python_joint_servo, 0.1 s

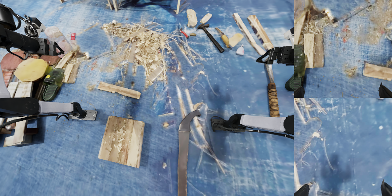R joints -12 78 98 -84 -7 -11, 276 -531 315, 47 2 -88, 1 -100 -2, 92. L joints 12 77 99 -85 6 12, 273 536 322, 48 1 -88, 0 -100 -1, 92. Camera -90 4 730, 33 6 -94, 8 -100 -3
right.servo_j([-0.217, 1.353, 1.709, -1.467, -0.115, -0.188])
right.gripper.move(0.092)
left.servo_j([0.217, 1.344, 1.729, -1.477, 0.100, 0.208])
left.gripper.move(0.092)

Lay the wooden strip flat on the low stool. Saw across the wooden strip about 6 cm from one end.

right.servo_j([-0.184, 1.343, 1.690, -1.459, -0.103, -0.218])
left.servo_j([0.193, 1.349, 1.708, -1.466, 0.091, 0.247])
